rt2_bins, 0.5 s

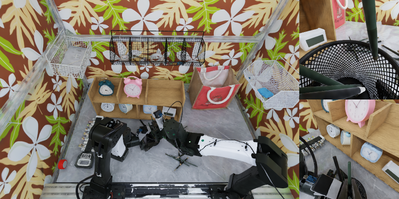R 286 67 188, 73 55 -41, 61 -79 2, 5. L 282 66 46, 34 -92 -19, -94 -35 1, 83. Camera -124 97 872, 64 -1 -77, 0 -100 1

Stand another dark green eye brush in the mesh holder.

0 125 124 96 127 128 127 255 128 128 128 128 128 128 44
